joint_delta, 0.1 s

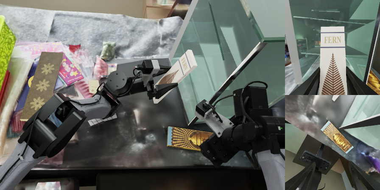R joints -2 58 65 -85 0 -38, 171 -311 187, 20 1 -98, 58 -80 11, 84. L joints -45 157 108 67 35 -12, 408 -230 131, 14 -96 24, -99 -14 1, 58. Camera -11 3 830, 44 -17 -88, -6 -99 15

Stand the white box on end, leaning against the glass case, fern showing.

R496498498507499496499 L486476512473477512480
